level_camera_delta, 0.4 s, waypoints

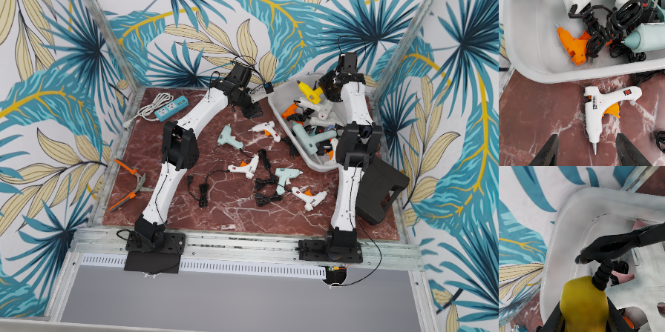R 304 791 804, -15 74 66, 58 61 -54, 33. L 38 814 707, 57 77 28, 32 11 -94, 51. Camera 951, 0 88 48, 100 0 0

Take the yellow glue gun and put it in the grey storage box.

R479575537507505482467 L490528488486497505499
